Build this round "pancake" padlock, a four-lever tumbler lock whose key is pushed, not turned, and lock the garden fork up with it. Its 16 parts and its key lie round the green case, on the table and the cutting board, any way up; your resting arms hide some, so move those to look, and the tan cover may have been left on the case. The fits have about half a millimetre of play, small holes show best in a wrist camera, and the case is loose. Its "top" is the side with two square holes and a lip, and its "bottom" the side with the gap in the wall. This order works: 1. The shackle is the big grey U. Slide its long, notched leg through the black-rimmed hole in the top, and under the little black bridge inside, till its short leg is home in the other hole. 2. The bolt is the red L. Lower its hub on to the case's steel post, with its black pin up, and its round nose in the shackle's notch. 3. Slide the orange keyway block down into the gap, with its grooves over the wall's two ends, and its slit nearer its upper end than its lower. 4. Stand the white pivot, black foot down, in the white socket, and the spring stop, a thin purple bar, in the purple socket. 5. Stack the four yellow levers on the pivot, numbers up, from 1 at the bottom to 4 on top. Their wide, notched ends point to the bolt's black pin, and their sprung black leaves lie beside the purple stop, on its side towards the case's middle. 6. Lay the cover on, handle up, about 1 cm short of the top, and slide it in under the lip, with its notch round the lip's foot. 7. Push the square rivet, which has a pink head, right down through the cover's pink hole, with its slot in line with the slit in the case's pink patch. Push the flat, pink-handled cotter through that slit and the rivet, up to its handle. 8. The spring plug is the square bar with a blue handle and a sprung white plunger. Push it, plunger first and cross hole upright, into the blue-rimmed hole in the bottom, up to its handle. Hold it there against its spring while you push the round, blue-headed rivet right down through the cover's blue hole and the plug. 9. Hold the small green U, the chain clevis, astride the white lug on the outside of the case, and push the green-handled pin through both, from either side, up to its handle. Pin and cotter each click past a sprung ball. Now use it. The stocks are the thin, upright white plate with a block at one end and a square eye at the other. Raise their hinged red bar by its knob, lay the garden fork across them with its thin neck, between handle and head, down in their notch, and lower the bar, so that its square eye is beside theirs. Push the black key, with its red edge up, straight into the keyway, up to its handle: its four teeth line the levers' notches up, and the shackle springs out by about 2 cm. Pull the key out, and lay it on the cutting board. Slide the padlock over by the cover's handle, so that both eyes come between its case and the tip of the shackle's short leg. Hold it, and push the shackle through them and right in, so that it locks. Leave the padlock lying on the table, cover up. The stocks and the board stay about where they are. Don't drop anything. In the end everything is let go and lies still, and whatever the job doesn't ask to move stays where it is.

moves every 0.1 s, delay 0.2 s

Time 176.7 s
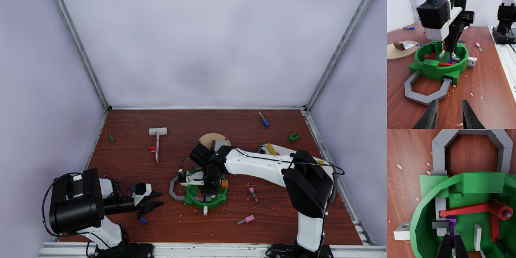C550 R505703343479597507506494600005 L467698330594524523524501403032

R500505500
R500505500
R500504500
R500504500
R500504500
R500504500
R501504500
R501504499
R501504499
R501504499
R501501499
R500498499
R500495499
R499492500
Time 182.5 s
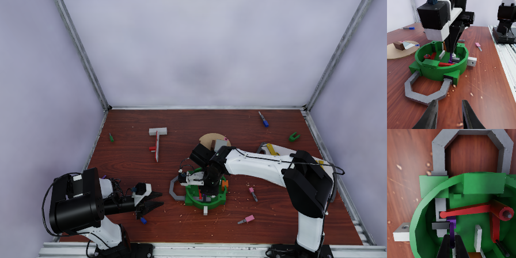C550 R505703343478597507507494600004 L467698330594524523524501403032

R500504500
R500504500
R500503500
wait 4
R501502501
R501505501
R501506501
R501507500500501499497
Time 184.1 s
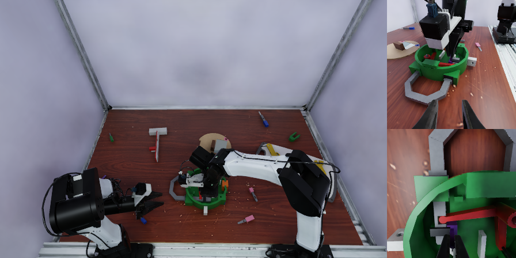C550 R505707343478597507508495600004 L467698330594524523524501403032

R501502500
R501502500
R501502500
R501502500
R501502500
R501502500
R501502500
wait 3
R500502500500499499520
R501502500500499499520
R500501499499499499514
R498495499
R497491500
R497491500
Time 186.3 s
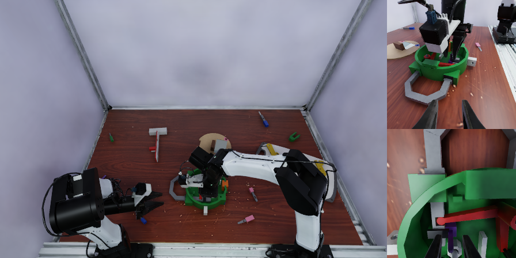C550 R505708343481598506508495600023 L467698330594524523524501403032

R517465514501505501500
R525477524500509500500
R532492531499513497500
R535499532499513496500
R533501531499513497500
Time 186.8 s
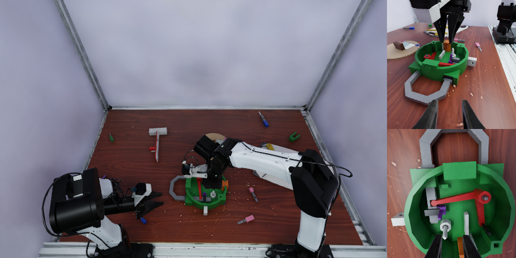C550 R511697350480598509516494599023 L467698330594524523524501403032

R533503532500513497500
R525503524500510497500
R526504523500510497500
R528506524499511496500
R534508527498513496500
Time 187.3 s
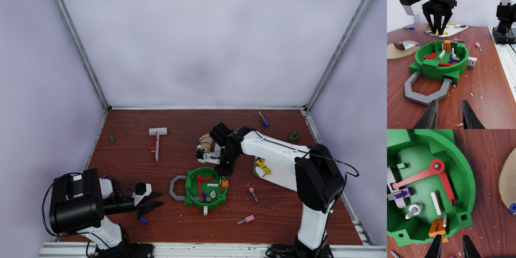C550 R523696361483598511531494595023 L467698330594524523524501403032

R529508522498511496500
R531508520498511496500
R533508519498511496500
R538508522498513496500
R532508519499511496500
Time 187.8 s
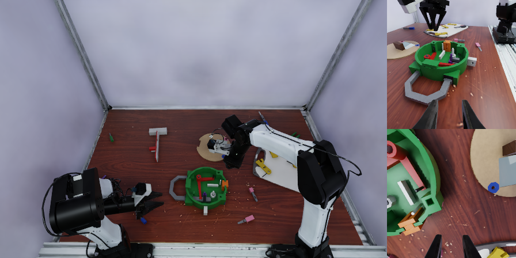C550 R534697369486598512544495590023 L467698330594524523524501403032

R533509517498511496500
R534509515498511496500
R540509517497513496500
R534508514498511496500
R535508513498511496500
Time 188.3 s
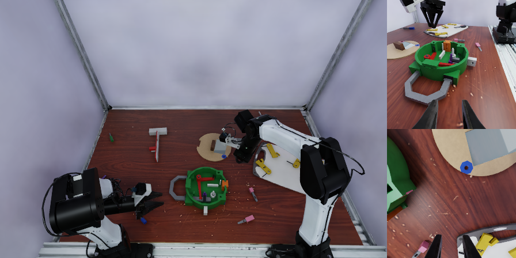C550 R548698377490599513557495582023 L467698330594524523524501403032

R536508511497512496500
R542509512497513497500
R536509510497512497500
R537509508497512497500
R537509507496512496500
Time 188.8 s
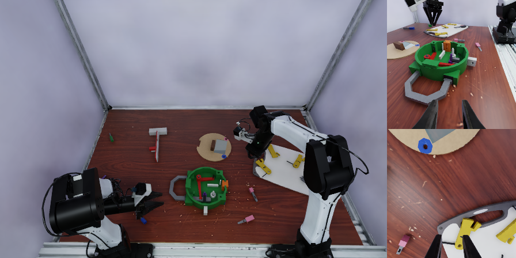C550 R563698382494599513569495572023 L467698330594524523524501403032

R543509507496513497500
R536508505497512497500
R538508502496512497500
R538508501496512497500
R544509501496514497500
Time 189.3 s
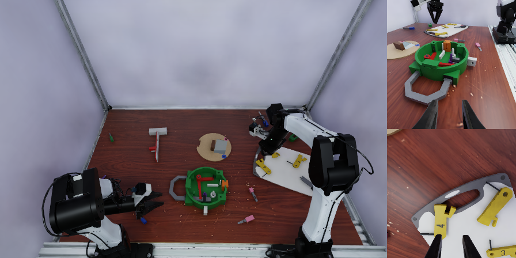C550 R577699385497599512579495562023 L467698330594524523524501403032

R537509500496512497500
R538509498496512497500
R538509496496512497500
R543509495495514498500
R537509496495512498500
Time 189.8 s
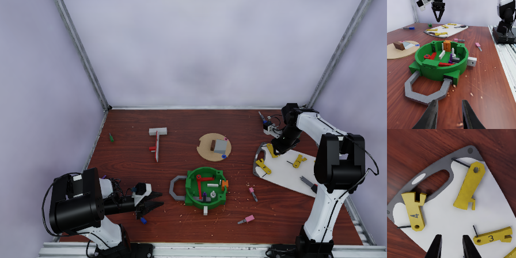C550 R591700385500599511586495550023 L467698330594524523524501403032

R537509494495512498500
R537510491495512498500
R542510489495514498500
R536509491495512498500
R536509489495512498500
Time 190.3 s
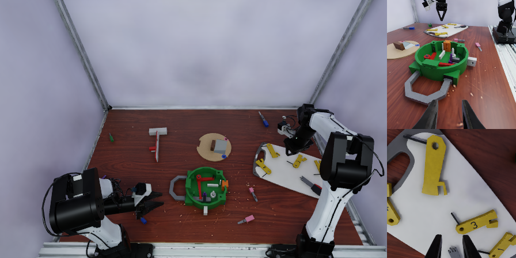C550 R606701383502600508593495537023 L467698330594524523524501403032

R536509487495512498500
R541509484495513499500
R535509486495512499500
R533509485495511499500
R529509484495510499500
